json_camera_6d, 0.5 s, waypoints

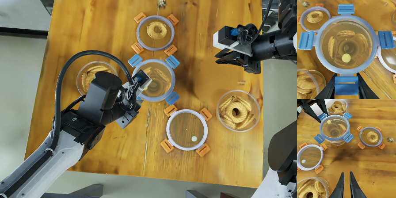R 183 -103 681, -70 11 71, 7 -97 22, 9. L -38 -4 729, 47 -25 85, 67 72 -16, 35. Camera 782, 1 -23 -97
{"right": {"position": [0.183, -0.103, 0.681], "rotation": [-0.711, -0.201, -0.674, 0.067, -0.973, 0.219], "gripper": 0.009}, "left": {"position": [-0.038, -0.004, 0.729], "rotation": [0.573, -0.645, -0.505, 0.672, 0.723, -0.160], "gripper": 0.035}}

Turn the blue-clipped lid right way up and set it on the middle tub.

{"right": {"position": [0.183, -0.103, 0.681], "rotation": [-0.711, -0.199, -0.674, 0.066, -0.974, 0.218], "gripper": 0.008}, "left": {"position": [-0.037, -0.001, 0.737], "rotation": [0.565, -0.659, -0.497, 0.684, 0.710, -0.164], "gripper": 0.050}}
